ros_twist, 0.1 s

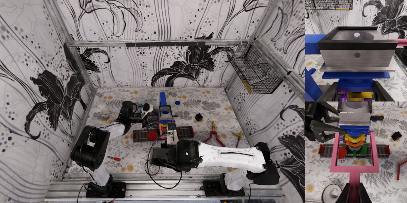R 156 -21 251, 71 4 -70, 7 -100 1, 15. L 324 31 206, 8 -99 -15, -100 -8 0, 54. Camera -129 58 897, 64 0 -77, -1 -100 -1

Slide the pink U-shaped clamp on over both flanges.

right_twist: {linear: {x: 0.000, y: -0.004, z: -0.001}, angular: {x: -0.03, y: -0.01, z: 0.01}}
right_gripper: {position: 0.000}
left_twist: {linear: {x: -0.001, y: -0.008, z: 0.021}, angular: {x: -0.01, y: -0.10, z: 0.00}}
left_gripper: {position: 0.014}
